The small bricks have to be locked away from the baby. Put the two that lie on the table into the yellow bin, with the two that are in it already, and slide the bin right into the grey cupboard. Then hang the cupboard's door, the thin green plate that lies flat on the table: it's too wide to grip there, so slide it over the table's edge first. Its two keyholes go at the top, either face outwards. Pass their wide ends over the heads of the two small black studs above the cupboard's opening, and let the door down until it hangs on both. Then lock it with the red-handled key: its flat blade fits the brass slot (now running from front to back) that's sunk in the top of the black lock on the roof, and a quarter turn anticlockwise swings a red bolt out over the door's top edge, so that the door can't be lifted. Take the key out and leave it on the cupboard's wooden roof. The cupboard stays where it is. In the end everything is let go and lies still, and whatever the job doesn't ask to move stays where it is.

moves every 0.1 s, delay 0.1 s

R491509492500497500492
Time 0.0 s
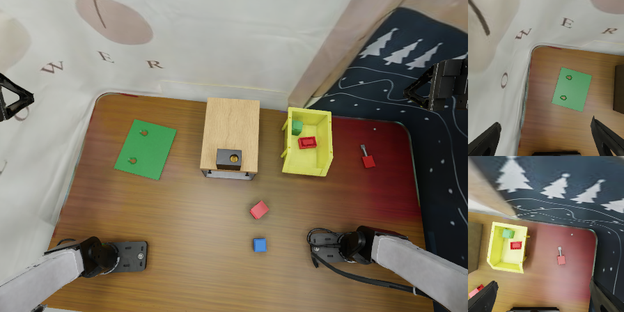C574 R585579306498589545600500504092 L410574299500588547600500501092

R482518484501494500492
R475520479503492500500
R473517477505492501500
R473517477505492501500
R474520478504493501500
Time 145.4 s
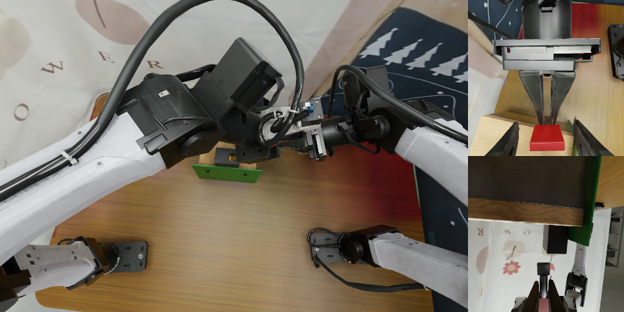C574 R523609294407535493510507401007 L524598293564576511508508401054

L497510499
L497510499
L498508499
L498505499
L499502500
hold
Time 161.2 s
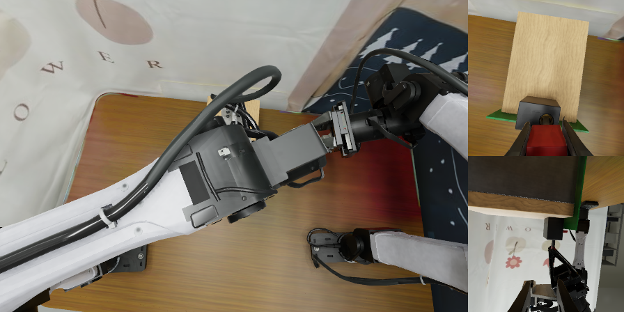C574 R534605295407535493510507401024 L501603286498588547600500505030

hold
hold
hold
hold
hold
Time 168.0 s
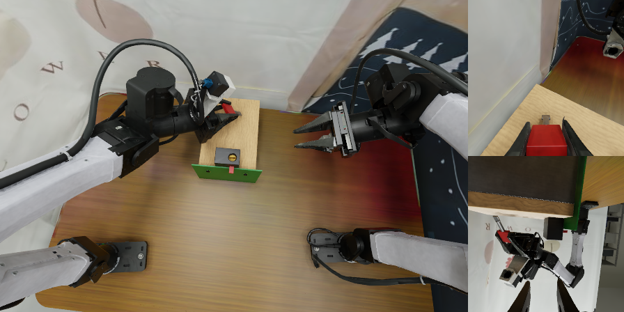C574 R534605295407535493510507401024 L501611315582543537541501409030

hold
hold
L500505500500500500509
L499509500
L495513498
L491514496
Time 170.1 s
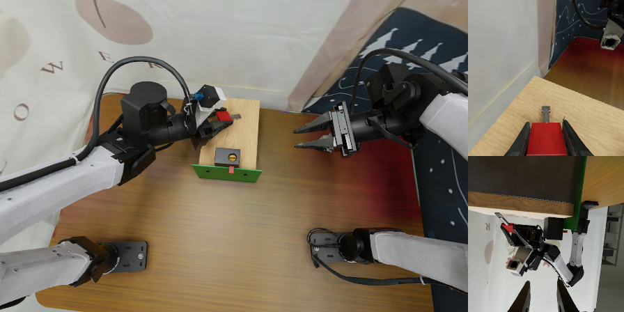C574 R534605295407535493510507401024 L498616313585538537539503408031

L494517499495497504500
L496514499496498503500
L499505501
hold
hold
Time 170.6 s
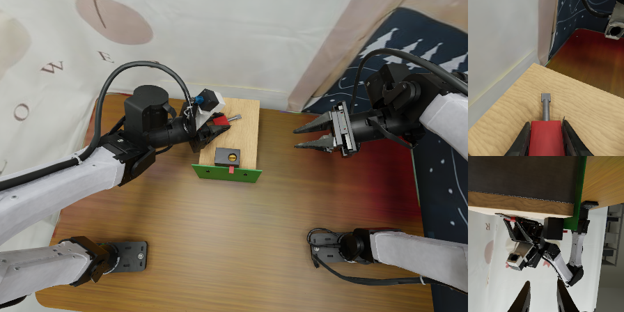C574 R534605295407535493510507401024 L497620312583543537540500409030

L501499501500500500514
L501499501500500500513
L500499501500499500507
hold
hold
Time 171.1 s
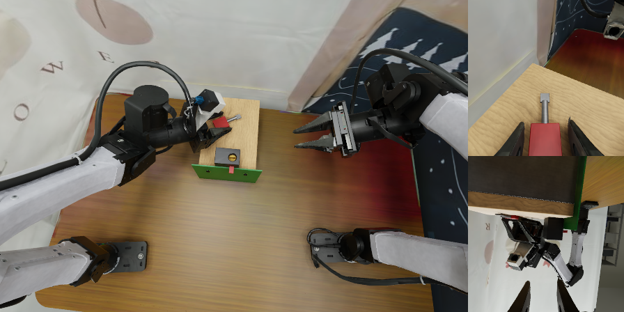C574 R534605295407535493510507401024 L497620312583542536540500408042

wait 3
L494491499
L489482497
L483470494
L480461493503501498500
L478449491506502496500
L478437489509504494500
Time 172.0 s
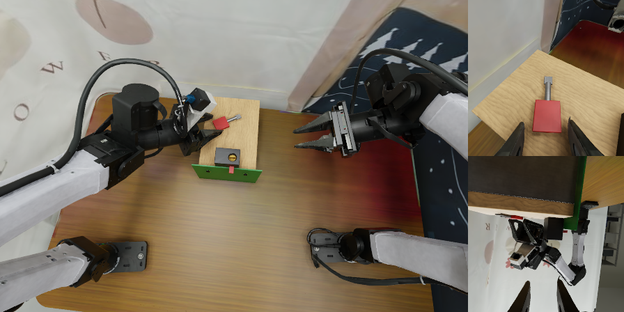C574 R534605295407535493510507401024 L490619309578551537545495411042

L479428487511506493500
L480424487512508492500
L492435491513509491500
L502448494513509491500
L508463495510509493500
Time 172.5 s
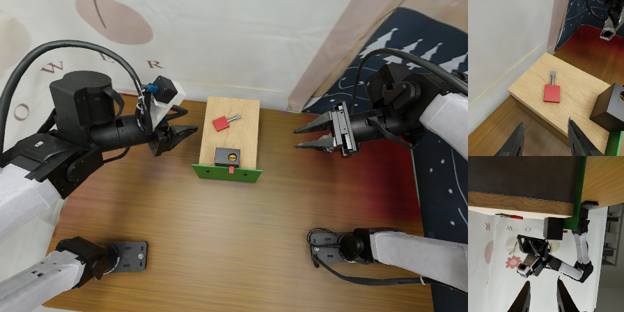C574 R534605295407535493510507401024 L478607306576551539548496413042

L507467495508508493500
L507466497509507493500
L507466497509507493500
L507471496508506494500
L505480496505505495500
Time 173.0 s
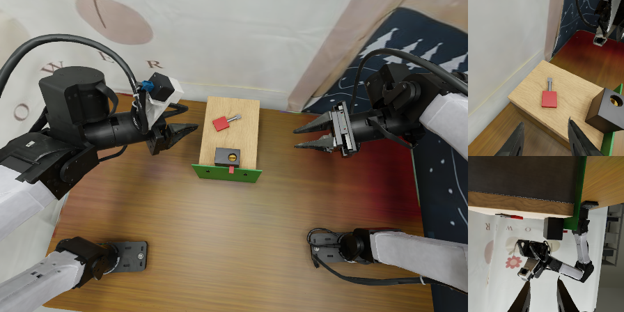C574 R534605295407535493510507401024 L479601306579547539545498410042

L503490497502503497500
L501497499
hold
hold
hold
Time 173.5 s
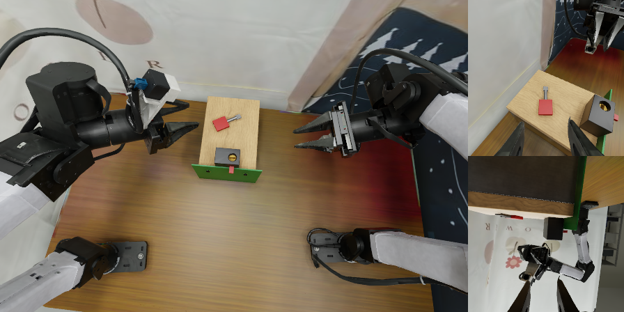C574 R534605295407535493510507401024 L480598305583543537541500409042

hold
hold
hold
hold
hold
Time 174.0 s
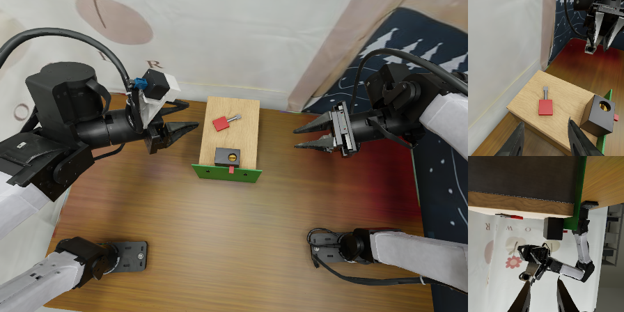C574 R534605295407535493510507401024 L480598305583542537541500409042

hold
hold
hold
hold
hold
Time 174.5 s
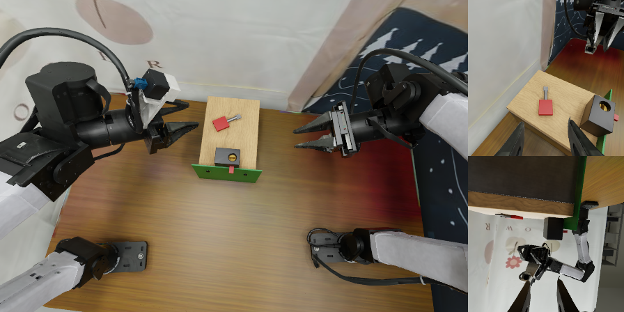C574 R534605295407535493510507401024 L480598305583542537541500409042

hold
hold
hold
hold
hold
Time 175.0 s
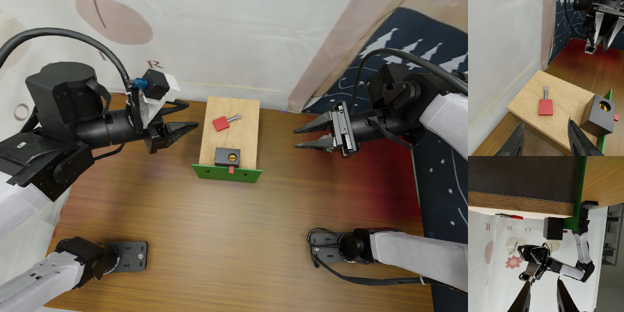C574 R534605295407535493510507401024 L480598305583542537541500409042

done
